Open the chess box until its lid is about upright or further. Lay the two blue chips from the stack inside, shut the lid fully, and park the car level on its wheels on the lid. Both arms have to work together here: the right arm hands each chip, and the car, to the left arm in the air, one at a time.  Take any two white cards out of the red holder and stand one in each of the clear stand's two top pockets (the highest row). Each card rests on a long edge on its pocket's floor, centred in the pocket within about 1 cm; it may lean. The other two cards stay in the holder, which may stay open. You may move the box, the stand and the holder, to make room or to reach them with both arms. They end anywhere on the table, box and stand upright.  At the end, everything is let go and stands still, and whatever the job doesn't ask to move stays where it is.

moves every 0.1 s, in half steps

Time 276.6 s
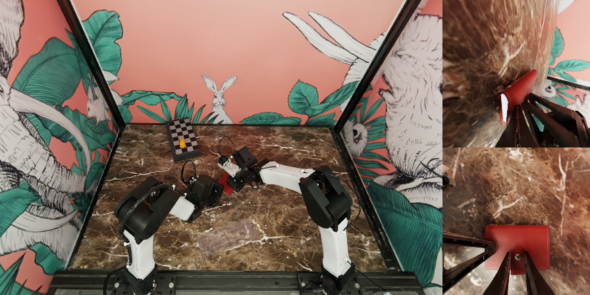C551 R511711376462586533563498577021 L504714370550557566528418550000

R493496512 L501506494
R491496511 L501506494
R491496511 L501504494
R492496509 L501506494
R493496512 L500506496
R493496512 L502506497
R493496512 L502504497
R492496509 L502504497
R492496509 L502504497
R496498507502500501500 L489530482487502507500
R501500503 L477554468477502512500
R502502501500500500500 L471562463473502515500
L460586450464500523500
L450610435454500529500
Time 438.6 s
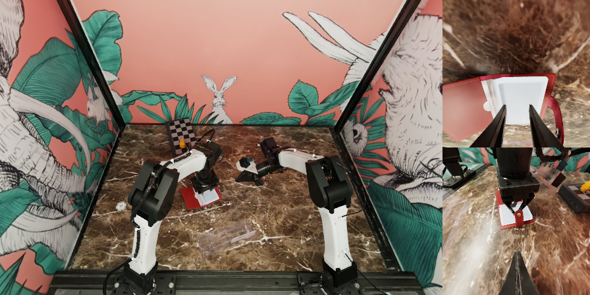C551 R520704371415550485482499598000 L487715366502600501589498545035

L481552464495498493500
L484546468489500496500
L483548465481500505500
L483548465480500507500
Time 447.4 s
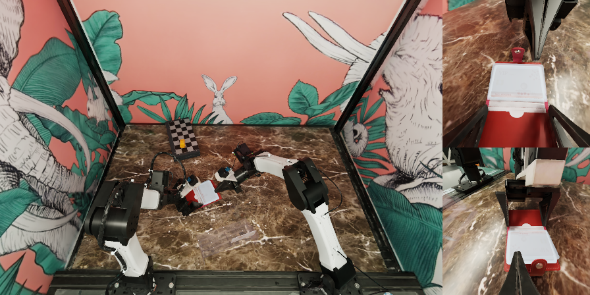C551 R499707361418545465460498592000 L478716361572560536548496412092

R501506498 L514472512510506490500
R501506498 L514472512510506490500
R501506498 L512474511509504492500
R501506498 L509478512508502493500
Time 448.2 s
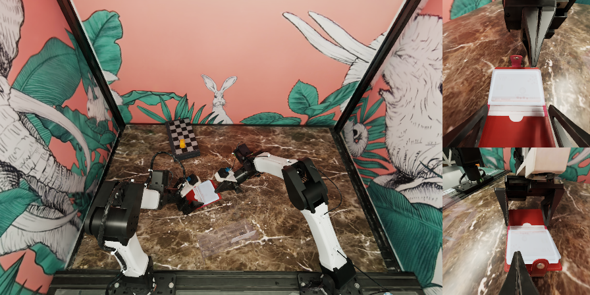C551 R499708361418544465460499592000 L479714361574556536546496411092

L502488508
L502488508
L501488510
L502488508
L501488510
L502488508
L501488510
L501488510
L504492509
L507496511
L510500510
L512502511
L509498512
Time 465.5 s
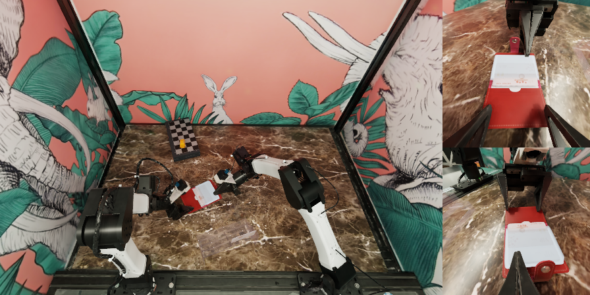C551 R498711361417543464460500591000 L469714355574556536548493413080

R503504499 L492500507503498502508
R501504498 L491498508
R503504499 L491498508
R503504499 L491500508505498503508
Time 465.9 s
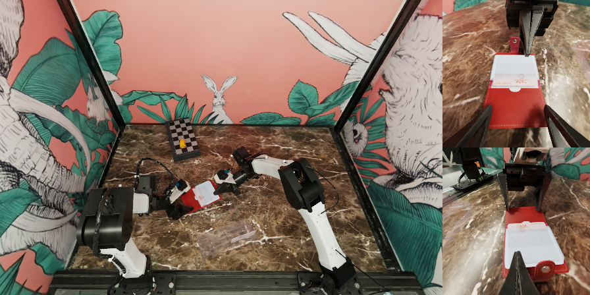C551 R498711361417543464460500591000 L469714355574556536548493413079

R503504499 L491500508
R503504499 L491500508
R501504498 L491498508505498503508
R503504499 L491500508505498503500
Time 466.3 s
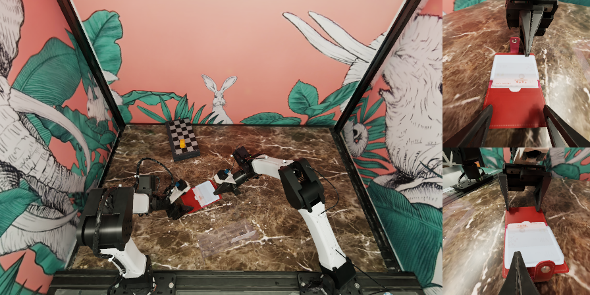C551 R498711361417543464460500591000 L469714355574556536548493413078

R503504499 L491500508
R501504498 L491500508505498503508
R503504499 L491500508
R501504498 L492500507
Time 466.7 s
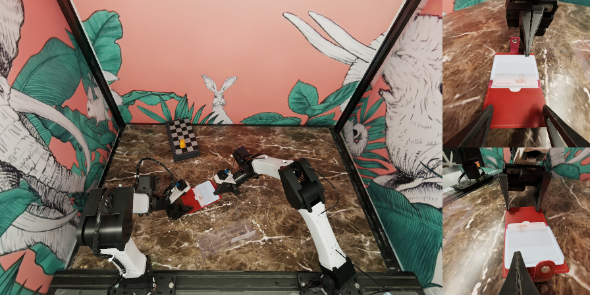C551 R498711361417543464460500591000 L469714355574556536548492413076

R501504498 L492500507503498502508
R503504499 L492500507
R503504499 L493500505
R503504499 L493500505503498502508
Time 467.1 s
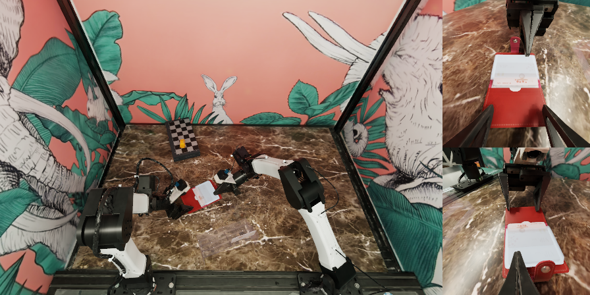C551 R498711361417543464460500591000 L469714355574556536548492413074

R501504498 L493500505
R503504499 L494500506
R503504499 L494500506503498502508
R503504499 L494500506
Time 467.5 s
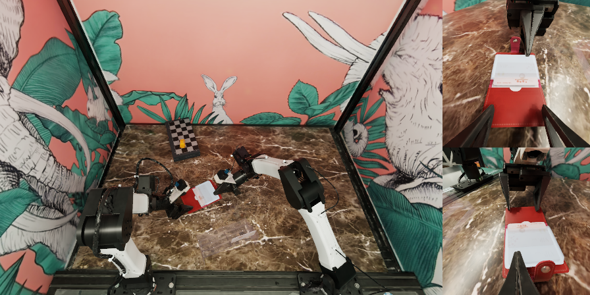C551 R498711361417543464460500591000 L469714355574556537549492413073

R501504498 L494500506
R501504498 L494500506503498502508
R503504499 L494500506
R503504499 L495500504
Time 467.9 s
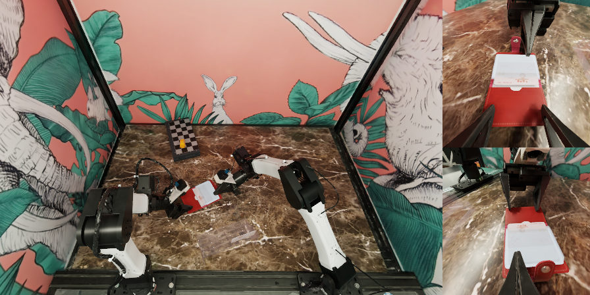C551 R498711361417543464460500591000 L469714355574556537549492413071

R503504499 L495500504
R501504498 L495500504
R501504498 L495500504
R503504499 L497500505
R503504499 L497500505
R501504498 L495500504
R503504499 L497500505
R503504499 L497500505
R503504499 L497500505
R501504498 L507498508511498501522
R501504498 L516496512517498503522
R503504499 L517496510515498502513
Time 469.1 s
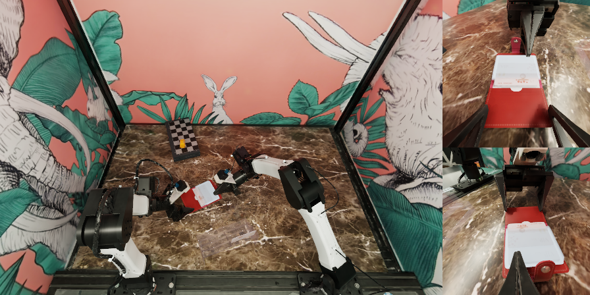C551 R498711361417543464460500591000 L469715355574555539549496413092

R501504498 L519496515510496503500
R503504499 L520494518506496501500
R503504499 L520494518506498501500
R501504498 L520496518
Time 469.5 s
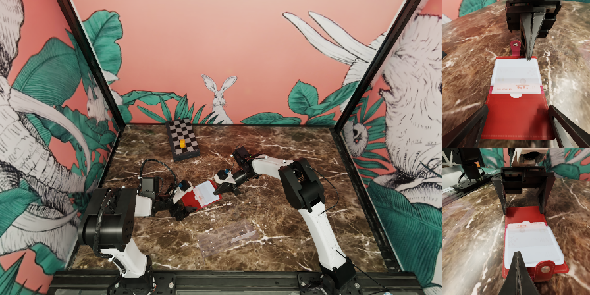C551 R498711361417543464460500591000 L472715356573555541550498413092

R503504499 L520498518
R503504499 L520500518
R501504498 L518498517
R503504499 L511496518
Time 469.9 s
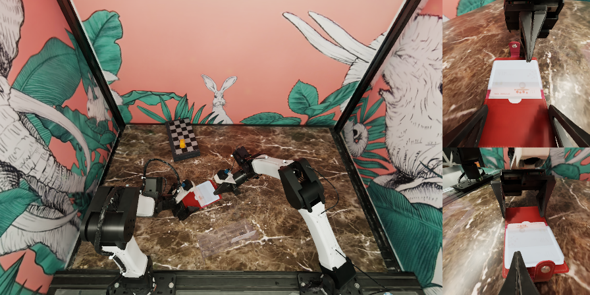C551 R498711361417543464460500591000 L474715357573555541550498413092

R503504499 L509494517
R501504498 L507494516
R501504498 L507492513
R501504498 L507494513
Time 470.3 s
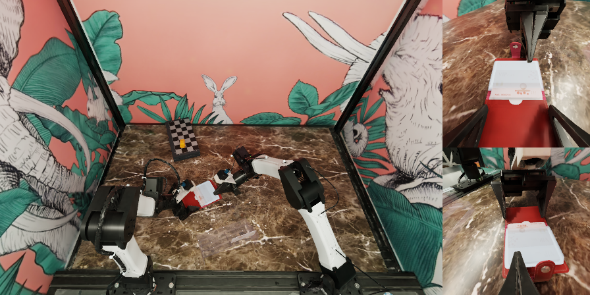C551 R498711361417543464460500591000 L474715357573555541551498414092

R503504499 L507492513
R503504499 L507494513
R503504499 L507494513
R501504498 L507492513
R501504498 L507492513
R501504498 L507494513
R503504499 L507494513
R503504499 L507494513
R503504499 L507494513
R503504499 L507494513
R503504499 L506492510
R501504498 L504492509
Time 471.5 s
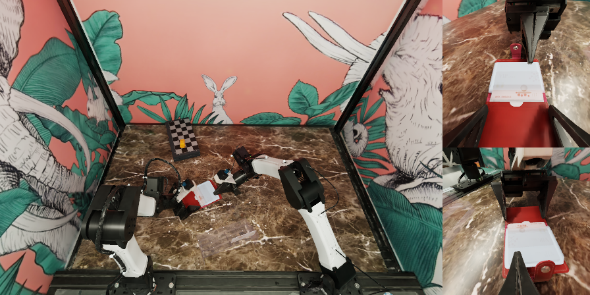C551 R498711361417543464460500591000 L475715358573555541550499414092

R501504498 L502494508
R503504499 L502494505
R503506499 L502494505
R501504498 L502496504
R503504499 L502496504
R503504499 L502496504
R501504498 L501496503
R501504498 L501496503
R503504499 L501496503
R503504499 L501496503
R503504499 L501496503
R503504499 L501496503
R503504499
R501504498
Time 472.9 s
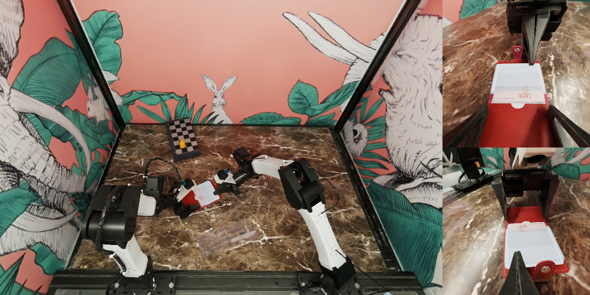C551 R498711361417543464460500591000 L475715359573554542550499414092

R501504498
R501504498
R503506499 L505500503
R503504499 L510500506
R501504498 L514500508
R503504499 L516504509
R503504499 L514506508
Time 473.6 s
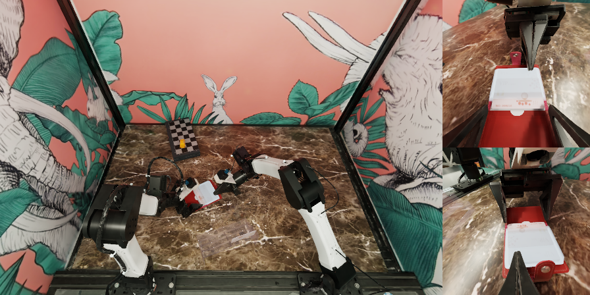C551 R498711361417543464460500591000 L478714360573554542549500413092

R503504499 L513508510
R501504498 L507506508
R503504499 L502506505
R503504499 L498506503
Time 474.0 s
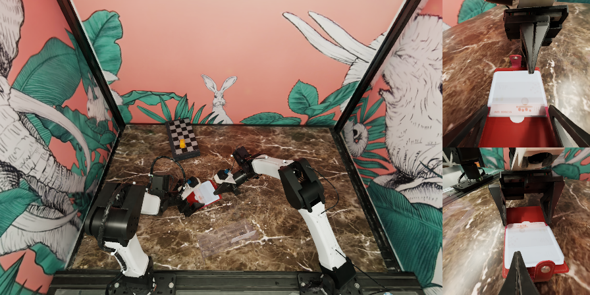C551 R498711361417543464460500591000 L479714361573554542550500413092

R503504499 L497506501
R503504499 L497506501
R501504498 L498506499
R501504498 L498506499
R503504499 L498506499
R503504499 L498506499
R503504499 L498506499
R501504498 L498506499
R503504499 L498506499
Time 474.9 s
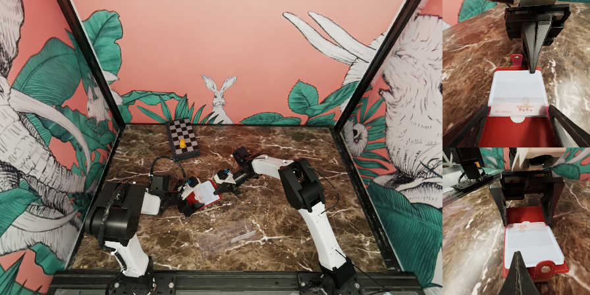C551 R498711361417543464460500591000 L479715361573554542550500413092

R503504499
R503504499
R501504498
R503504499
R503504499 L498504499
R503506499 L498508499497500498500
R503504499 L498508499
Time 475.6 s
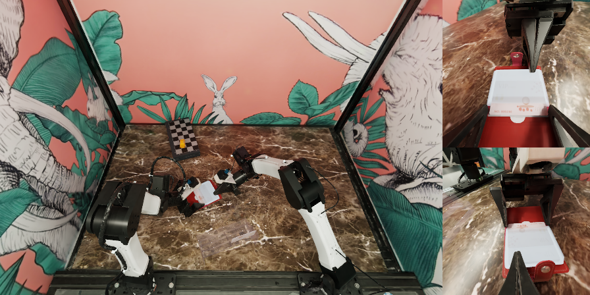C551 R498711361417543464460500591000 L479715361573554542550500414092

R501504498 L501504498
R501504498
R503504499
R503504499
R503504499
R501504498 L501500498498500499495
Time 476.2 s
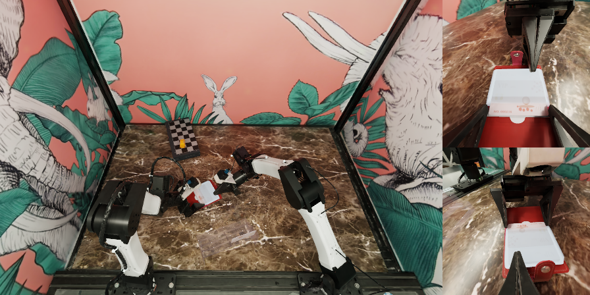C551 R498711361417543464460500591000 L479716361573554542550499414092

R501504498 L501500498498500499495
R503504499 L501500498498500499494
R503504499 L499500497498500499494
R503504499 L499500497500502500494
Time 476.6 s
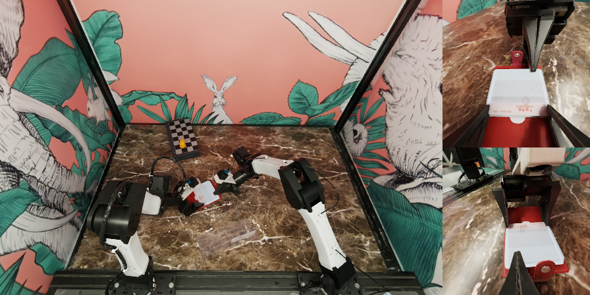C551 R498711361417543464460500591000 L479716361573554542551499414085

R503504499 L501500498500502500494
R501504498 L501500498500502500495
R501504498 L501500498500502500495
R503504499 L501500498500502500507
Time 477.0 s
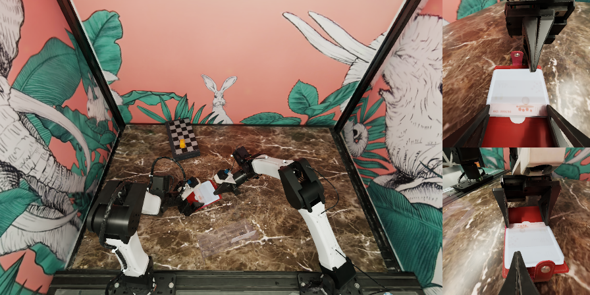C551 R498711361417543464460500591000 L479716361573554542551499414084

R503504499
R501504498
R501504498
R503504499
R503504499
R503504499
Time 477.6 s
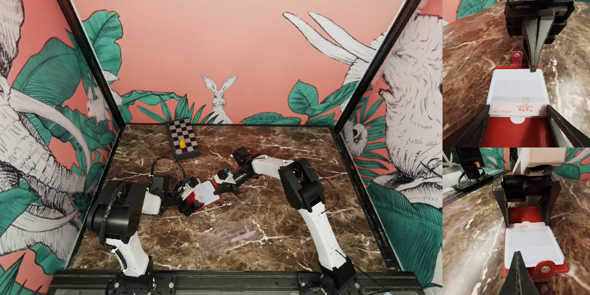C551 R498711361417543464460500591000 L479716361573554542550499414084

R503504499
R501504498
R503504499
R503504499
R503504499
R501504498
R512534495498502487500
R521562491498504476500
R529582489497504469500
R528580491496504470500
R528580491496504470500
R528580491496504470500 L493500496
R526580490496504470500 L484498496
R526578490496504470500 L476498493
R528580491496504470500 L471496490
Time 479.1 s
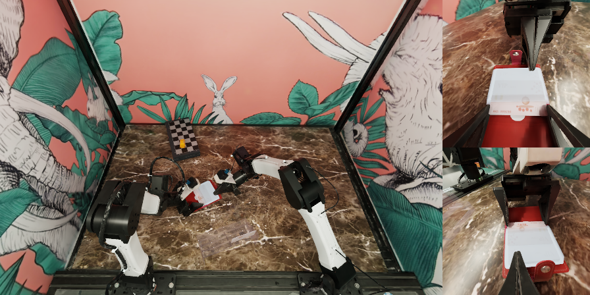C551 R497711361417542464460500592000 L478716360574554540549499413084

R528580491496504470500 L466496488
R528580491496504470500 L459494486
R528578491496504470500 L457492483
R528578491497504469500 L458492481
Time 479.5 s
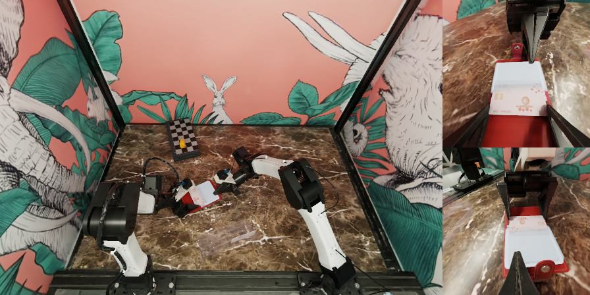C551 R497711361417542464460500592000 L474716359574554540548498412084

R528580491497504469500 L461492480
R528578491496504470500 L462492481
R528578491496504470500 L474494485
R528580491496504470500 L487496486
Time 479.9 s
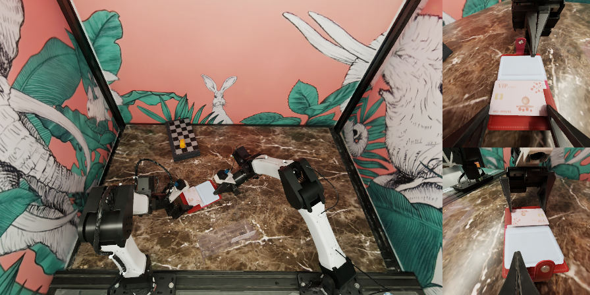C551 R497711361417542464460500592000 L468715358574554541550498413084

R528580491497504469500 L495496488
R528578491497504469500 L496496491
R523568492499504474500 L495496493
R520558493498502478500 L494496494
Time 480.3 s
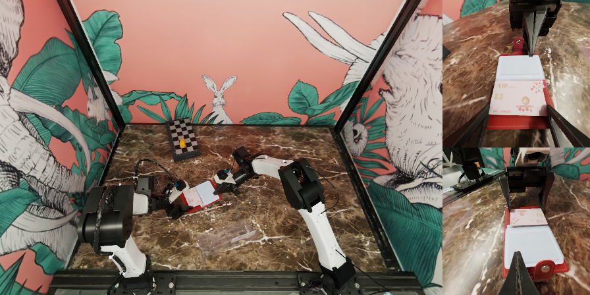C551 R497711361417542464460500592000 L468715357574554540549498413084

R517550494499502481500 L494496494
R516544495498502483500 L494496494
R514538496499502486500 L494496494
R512534495499502486500 L494496494
R509528496500502488500 L495498497
R508522498500502491500 L496500500
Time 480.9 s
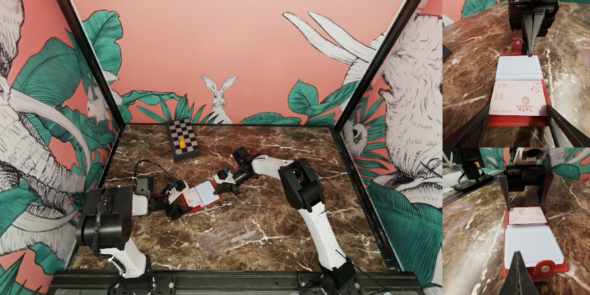C551 R497711361417542464460500592000 L468714356574554541549498413084

R508522498500500491500
R509522496499500490500
R508522498500500491500
R508522498500502491500
R508522498500502491500
R508522498500500491500
R509522496499500490500
R509522496499500490500
R508522498500502491500
R508522498500502491500
R508522498500500491500
R509522496499500490500
R509522496499500490500
R508522498500502491500
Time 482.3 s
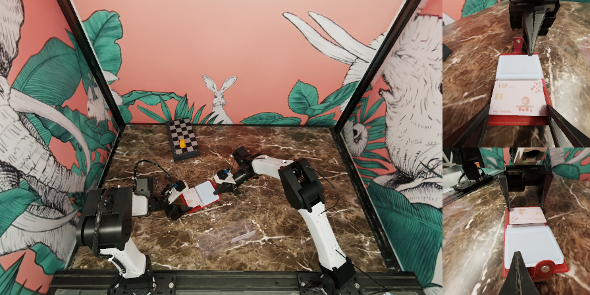C551 R497711361417542464460500592000 L468714356573554541549499413084

R512498502499498493500 L504466500
R518472505501494494500 L507434499
R528450511501494494540 L514414492499504502500
R534430510504496498540 L519412488496508507500
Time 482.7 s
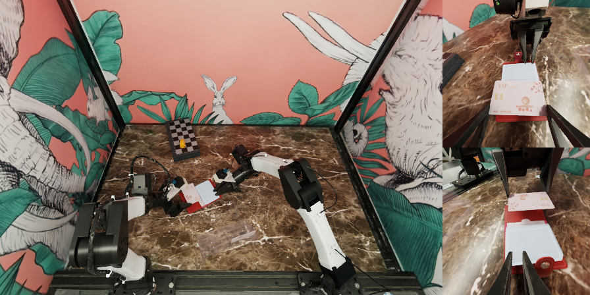C551 R498711361420547463458500591016 L467706356573553544550502414084

R554420514500510500540 L521438475489518515500
R566406521500524504540 L520462465486528524500
R552394518504524509540 L514486467485526522500
R544374532511528513527 L514490459488530525500
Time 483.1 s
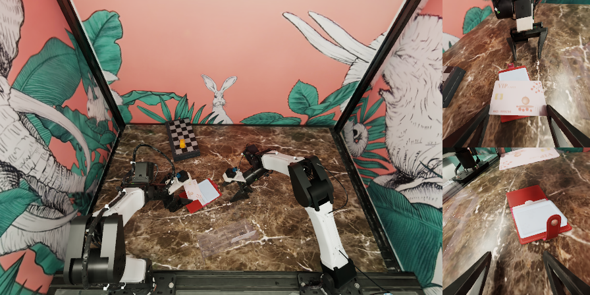C551 R511711363422555469469509595086 L470695354571560535541505409084

R542368540516532516511 L515486453489532528500
R535384531512528516500 L514482462492530526500
R541386533513530514500 L513474464496532528500
R549386539513534514500 L511474460495534529500
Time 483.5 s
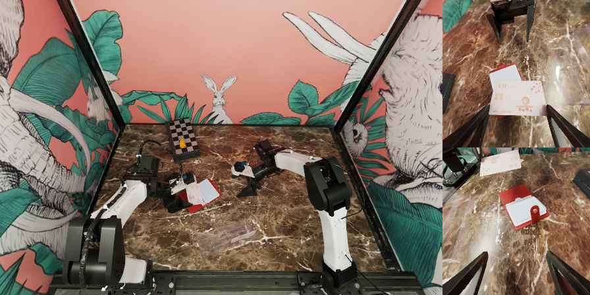C551 R518706366421559482482507598092 L472693351568569525529506405084

R542392531513528514500 L509478464495530525500
R546386533514530515500 L510474462496532528500
R548386534515530513500 L510474458495534529500
R539394524514526512500 L511476465495530525500
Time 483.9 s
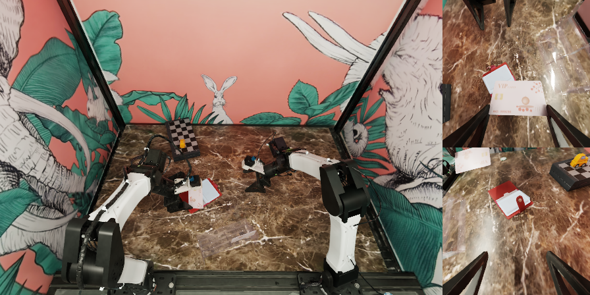C551 R529700370422563499503506600092 L475688346560578514511509401084

R546390528516528512500 L509476464494532527500
R550390529516530512500 L507478458492532530500
R543398522514524512500 L507482463492530526500
R521406516514514515500 L509484459492532530500
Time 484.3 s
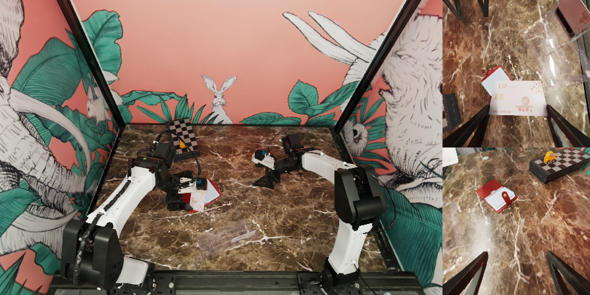C551 R539695375426566513520504598092 L478683342552585508496511401084

R498418508514504515500 L507486456490536534500
R487426499513498517500 L511482451490540538500
R484424496515494518500 L512480450491542541500
R482422495514494520500 L510486446496542539500
